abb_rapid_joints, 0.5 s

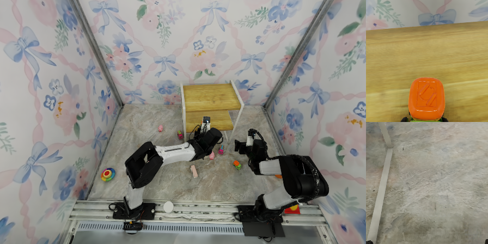R joints 0 90 20 43 -2 1, 377 -298 62, 89 4 -45, 3 -100 -3, 93. L joints -57 110 75 3 -49 -23, 386 -39 183, 94 -4 -35, -5 -100 -2, 26. Camera -127 61 869, 63 2 -78, 2 -100 -1
T_ROB_R: MoveAbsJ [0.4,89.9,20.3,43.4,-1.6,0.7], vmax, fine, tool0;
T_ROB_R: g_MoveTo 92.6;
T_ROB_L: MoveAbsJ [-56.5,109.6,75.4,3.4,-49.3,-23.2], vmax, fine, tool0;
T_ROB_L: g_MoveTo 26.4;

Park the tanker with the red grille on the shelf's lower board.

T_ROB_L: MoveAbsJ [-55.0,113.0,77.7,6.0,-47.6,-22.4], vmax, fine, tool0;
T_ROB_L: g_MoveTo 22.4;
